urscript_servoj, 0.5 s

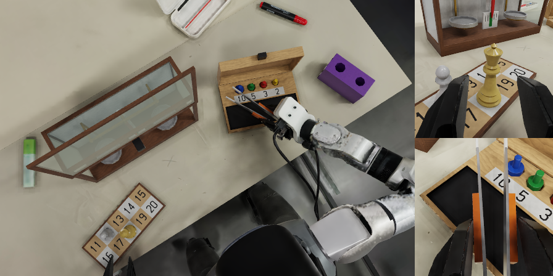R joints 17 -70 1 -27 61 16 3, 258 -208 58, 76 33 -56, 41 -91 0, 29. L joints 35 32 27 -4 -44 -20 -65, 158 239 80, 83 -56 -9, -55 -83 3, 33. Camera 151 26 952, 15 -10 -98, -54 -84 0
servoj([0.2929, -1.2147, 0.0128, -0.4780, 1.0728, 0.2839, 0.0444]) # right
rq_move(164) # right
servoj([0.6192, 0.5501, 0.4783, -0.0718, -0.7664, -0.3529, -1.1289]) # left
rq_move(152) # left

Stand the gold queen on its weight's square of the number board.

servoj([0.0856, -1.2516, 0.1030, -0.0488, 0.8715, 0.0712, 0.6910]) # right
rq_move(170) # right
rq_move(151) # left
